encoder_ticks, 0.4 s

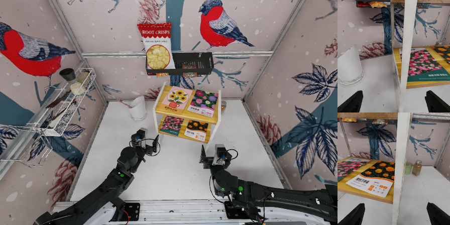R joints 72 56 19 26 72 9, 225 -142 210, 100 -3 -6, -2 -100 2, 83. L joints -30 55 17 33 -8 -1, 305 158 202, 93 -37 -9, -37 -93 0, 84. Camera -52 63 796, 65 0 -76, -1 -100 0
2865,2688,2264,2345,2872,2155,83,1710,2675,2240,2425,1953,2039,84

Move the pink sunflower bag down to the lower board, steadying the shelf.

2863,2693,2287,2331,2865,2160,82,1708,2675,2256,2423,1944,2043,83
